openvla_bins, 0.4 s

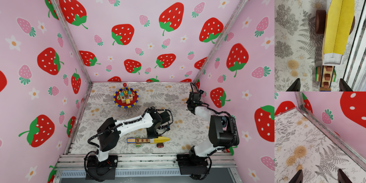R 492 78 941, 57 -14 81, 75 49 -45, 49. L 95 290 768, 3 64 77, 9 76 -64, 56. Camera 904, 2 -63 -78

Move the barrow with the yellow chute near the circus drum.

128 128 128 128 128 128 138 134 138 126 127 133 134 156
